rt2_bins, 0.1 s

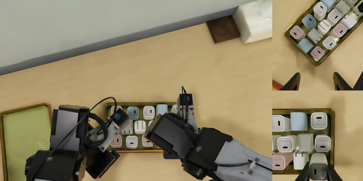R 213 -104 58, 33 -9 -94, -27 -96 0, 29. L 241 83 99, 20 -36 -91, -88 -48 0, 59. Camera 111 41 838, 31 -9 -95, -28 -96 0

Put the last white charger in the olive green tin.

0 127 127 124 128 128 128 202 128 128 128 128 128 128 89
